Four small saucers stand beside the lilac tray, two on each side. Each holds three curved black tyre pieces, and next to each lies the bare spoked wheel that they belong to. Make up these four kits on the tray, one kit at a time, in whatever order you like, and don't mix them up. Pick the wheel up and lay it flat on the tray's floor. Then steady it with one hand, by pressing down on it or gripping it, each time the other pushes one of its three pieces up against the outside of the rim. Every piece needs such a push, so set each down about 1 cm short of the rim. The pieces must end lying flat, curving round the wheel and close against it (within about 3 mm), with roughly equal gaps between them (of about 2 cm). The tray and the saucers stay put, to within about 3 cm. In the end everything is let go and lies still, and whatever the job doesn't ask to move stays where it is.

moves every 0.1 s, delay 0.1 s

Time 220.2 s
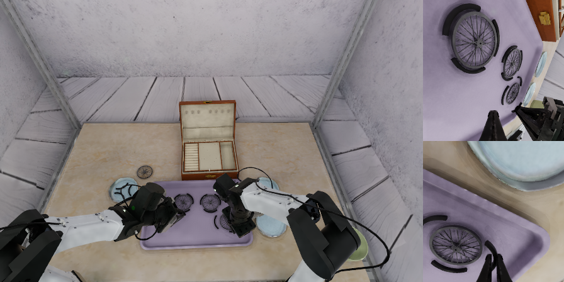C549 R521713334501600499551498414007 L476705345562570535560429537000

R504504503500485501500
R504507503500487501500
R502510501500491501500
R501511501500494501500
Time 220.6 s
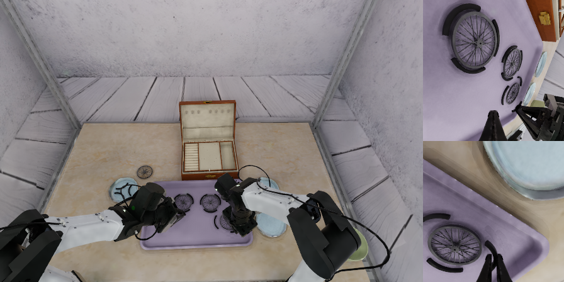C549 R522714334501600499561498421007 L476705345562570535560429537000

R500510502500497501500
R499508502
R499507502
R500507501
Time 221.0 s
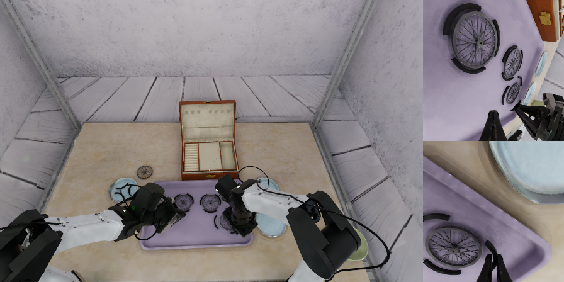C549 R522714335500600500563499423007 L476706345562570535560429537000

R501508501
R501508500
R501507500
R500504500
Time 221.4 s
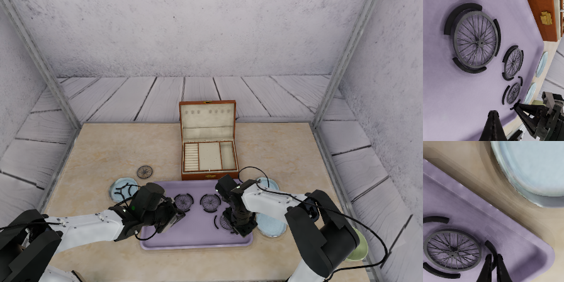C549 R522716335500600499564499423007 L476706344562570535560429537000

R499503501500500500506
R499503500500500500506
R497493502501500501505
R496483504502500502500
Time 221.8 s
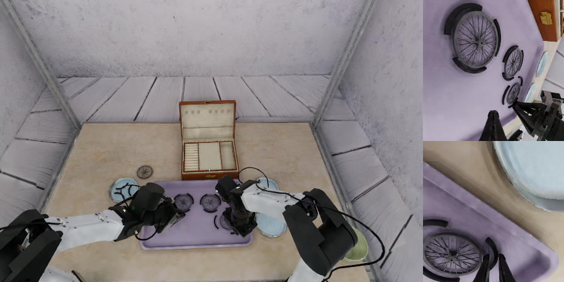C549 R522717335500600499564499423012 L476706344562570535560429537000

R498479501501500501500
R499475499500500500500
R499476500501495505500
R499478502503490510500
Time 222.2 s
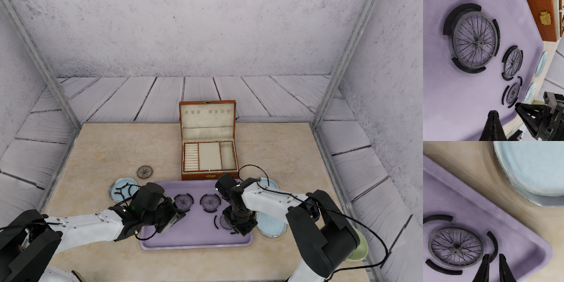C549 R522714335500600499564499423013 L476705345562570535560429537000

R498481509505485514500
R497484514506483516500
R494489520507481517488
R492491523508479518488
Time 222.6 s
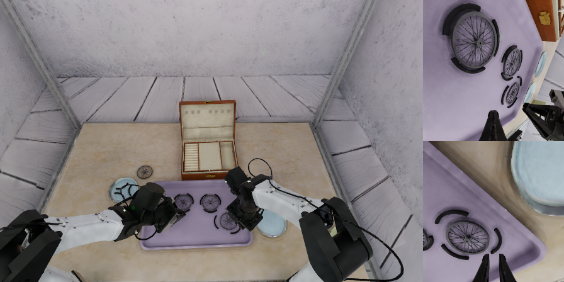C549 R523709339489599502571509430008 L476705345562570535560429537000

R490491526510479518500 L510499500
R489492527511478519500 L519498500
R488494527512479518500 L532499501
R488496526512480517500 L538505501
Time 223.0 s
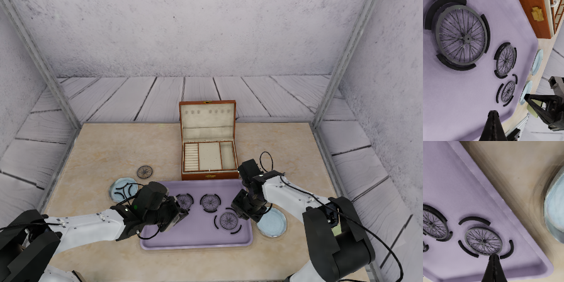C549 R524708346474596506579525444000 L480703345564569535559427534000

R487495521510484514500 L530510502498497502500
R487495521511485513500 L530510503499496502500
R488494521511486513500 L533508505500496502500
R489494523511487514500 L536508506500496502500
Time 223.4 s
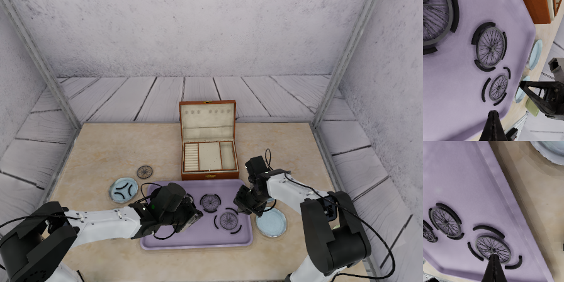C549 R523709351462592508582538457000 L492703344564569534560428534000

R490496523512487514500 L539509505500496501500
R489497523513487514500 L536511504499496502500
R489497521513487513500 L532513504499495503500
R489496517511490511500 L521513504499496503500
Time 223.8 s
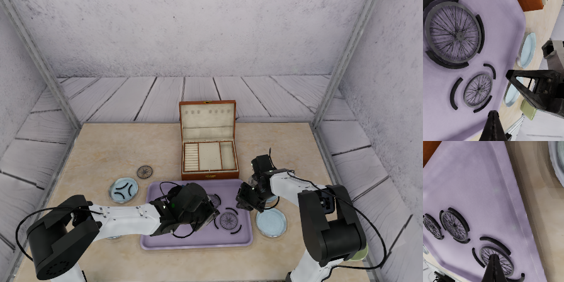C549 R522711357452587510582549469000 L507702345565568534560427533000

R490498511508492508500 L514519503498496503500
R491500507506495506500 L509524503498496504500
R492502504504496505500 L509526503498496504500
R493503503503498505500 L509523503499497504500
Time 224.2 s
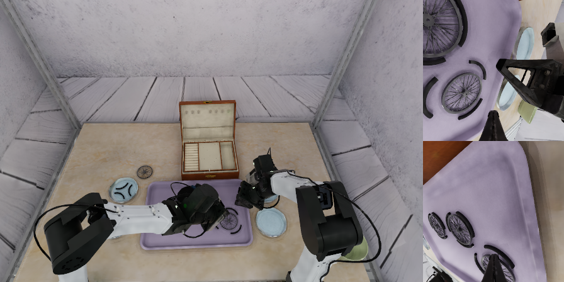C549 R521712359447584512581554476000 L514703345564568535559427534000

R493501504503498504500 L509519501499497502500
R494499504503498504500 L505515502500498502500
R494498505502499504500 L501517503500497502500
R494499504502499504500 L499518504500497502500
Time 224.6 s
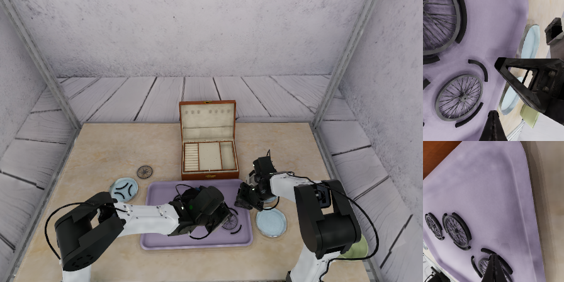C549 R521714359447584512581555477000 L516706345563569535560428535000

R494500503502499504500 L499520503
R494500502502499504500 L499522503
R494499502501499504500 L499520502
R494497503501499504500 L498518501
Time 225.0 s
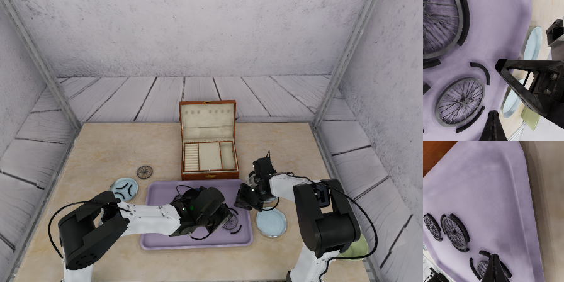C549 R521715359447584513581555478000 L517708345563569535560428535000

R494496503501499504500 L497516501
R494495503502499504500 L497515501
R494495504502499504500 L496516500
R495496503502499503500 L496516500
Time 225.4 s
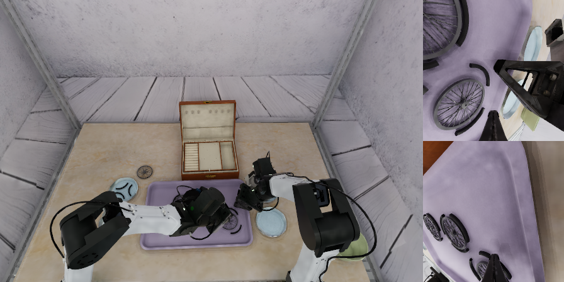C549 R521715359446583512580556478000 L517708346563569536559427535000

R497497502 L496515500
R498498501 L496512499
L497507499
L498502499
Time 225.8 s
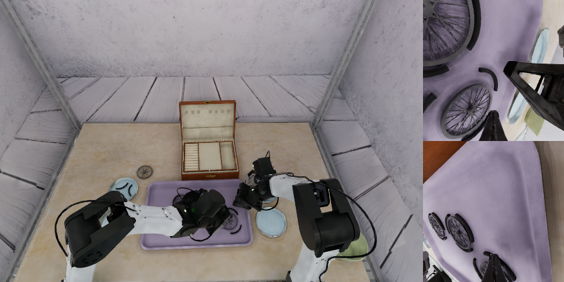C549 R520714360444582513579558479000 L516712346561570536560429536000

hold
hold
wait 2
R500504501 L500504498
R499509501 L499509496
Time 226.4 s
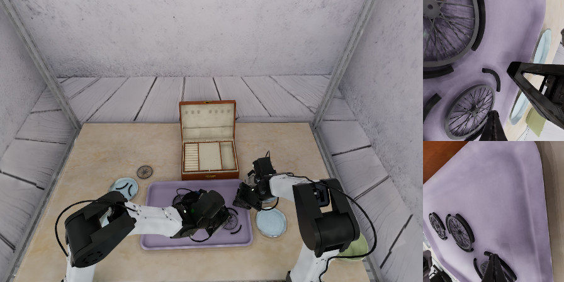C549 R520714360444581513579558479000 L516712346561570536560429536000

R499511501 L499509496
R500513499 L499507498
R501510499 L500503500
R500506500
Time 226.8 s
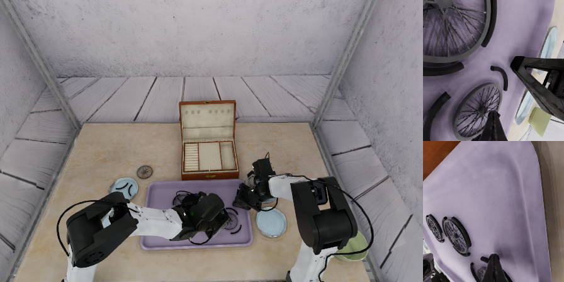C549 R520717361443581513579558479000 L515714344561571536561429536000

R500504500 L500501501
R500504500 L499502500
R501504499 L497507498499501501500
R501504498 L494511497
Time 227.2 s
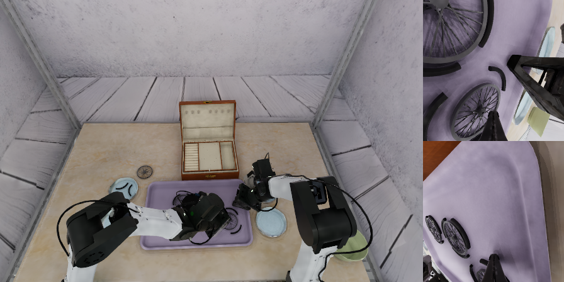C549 R519717361443581514579558480000 L516714344562570536560429536000

R501503498 L491515495497500504500
R501503498 L490516494496501505500
R499499496 L489518492496501507500
R497495494501501499500 L487522491495501508500
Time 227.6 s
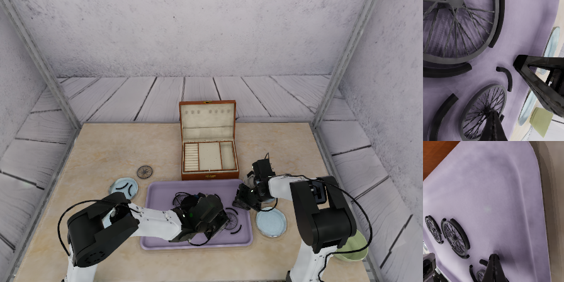C549 R519717361443581514579558480000 L515716344561570536560429536000

R496495491 L487521490495501508500
R495496487 L486521492495501508500
R495496487 L486521492495501508500
R496496488 L487521492495501508500
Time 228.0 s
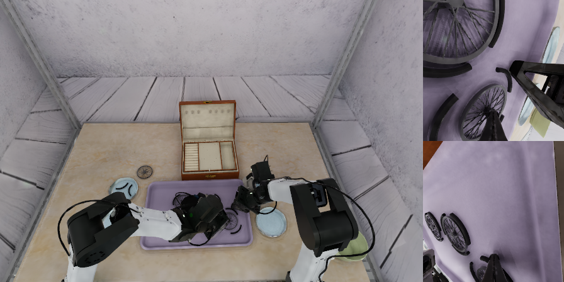C549 R518717358443581514578559480000 L515716344561570536560429536000

R497496490 L487521491495501508500
R498496492 L487521491495501508500
R498495492 L487521491495501508500
R498496491 L487520491495501508500
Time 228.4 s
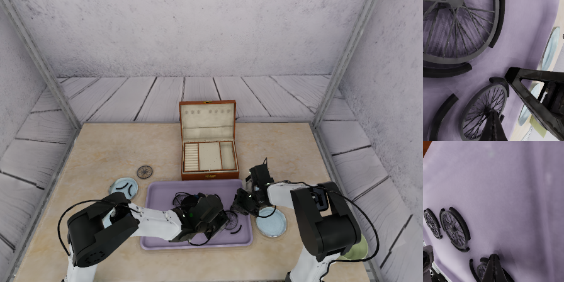C549 R517717357444581516578559480000 L515716344561570536560429536000

R500496497498499500500 L489519492495501507500
R502496503496498501500 L489519492495501507500
R503495507496498501500 L489519491495501507500
R503494509497498501500 L489519491495501507500
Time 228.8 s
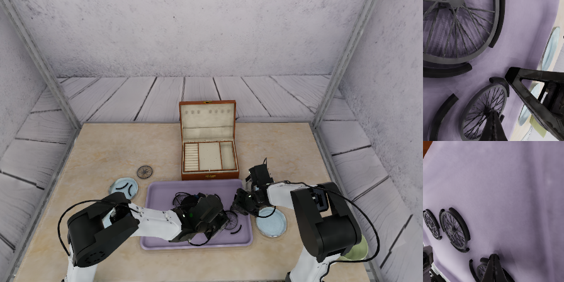C549 R517717357444581515579558479000 L515716344561570536560429536000

R504484510501498501500 L489519491495501507500
R504474511503498501500 L489519492495501507500
R502468510504498501500 L489519491495501507500
R500464508504499502500 L489519491495501507500
